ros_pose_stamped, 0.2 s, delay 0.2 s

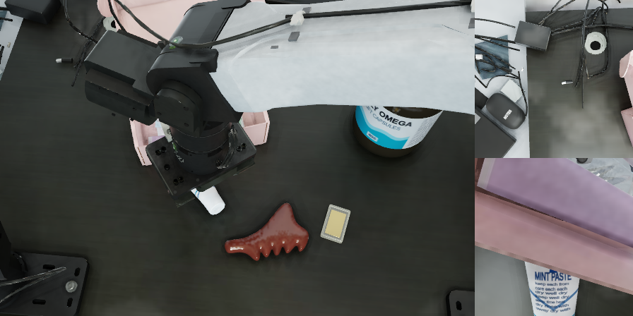R 137 85 40, 8 7 -99, 60 -80 -1, 51. L 274 351 297, 46 -1 -89, 0 -100 1, 92. Camera -98 19 556, 46 4 -89, 9 -100 0
right_pose: {position: {x: 0.1371, y: 0.0852, z: 0.0399}, orientation: {x: -0.948, y: -0.314, z: -0.049, w: 0.022}}
right_gripper: {position: 0.0512}
left_pose: {position: {x: 0.2742, y: 0.3508, z: 0.2972}, orientation: {x: 0.971, y: 0.000, z: 0.237, w: 0.005}}
left_gripper: {position: 0.0922}

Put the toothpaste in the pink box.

right_pose: {position: {x: 0.1357, y: 0.0820, z: 0.0151}, orientation: {x: -0.948, y: -0.314, z: -0.042, w: 0.011}}
right_gripper: {position: 0.0525}
left_pose: {position: {x: 0.2742, y: 0.3508, z: 0.2972}, orientation: {x: 0.971, y: 0.000, z: 0.238, w: 0.005}}
